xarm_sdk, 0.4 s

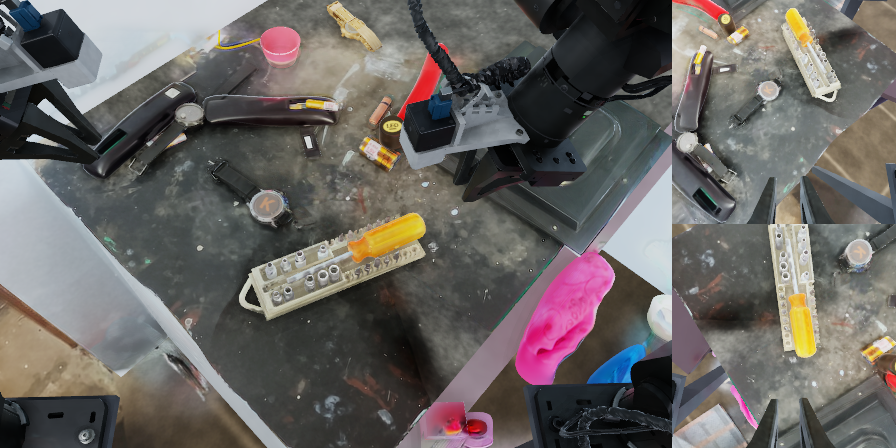R 194 -140 154, -7 38 -92, 97 26 3, 15. L 229 214 175, 0 -66 -75, -100 -1 2, 18. Camera -85 -1 569, 50 -3 -87, -3 -100 2
right.set_servo_cartesian([193.9, -139.8, 153.9, 178.2, -22.8, 105.7])
right.set_gripper_position(139)
left.set_servo_cartesian([229.3, 214.5, 175.3, 178.8, -41.5, -88.5])
left.set_gripper_position(158)

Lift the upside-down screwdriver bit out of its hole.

right.set_servo_cartesian([188.5, -99.8, 118.4, 176.4, -11.0, 107.6])
right.set_gripper_position(132)
left.set_servo_cartesian([220.4, 208.4, 194.4, 178.8, -44.9, -89.5])
left.set_gripper_position(166)
